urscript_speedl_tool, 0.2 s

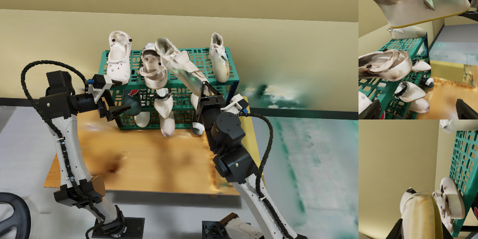R 84 471 424, -17 -10 98, -6 99 9, 41. L -179 531 446, 88 20 43, 40 21 -90, 93. Camera 998, 1 83 55, 100 -2 0

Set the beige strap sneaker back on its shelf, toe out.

speedl(in_tool([-0.032, 0.062, 0.078, -0.08, 0.64, -0.10]), a=5) # right
rq_move(255) # right
speedl(in_tool([0.000, 0.000, 0.000, 0.00, 0.00, 0.00]), a=5) # left
rq_move(0) # left
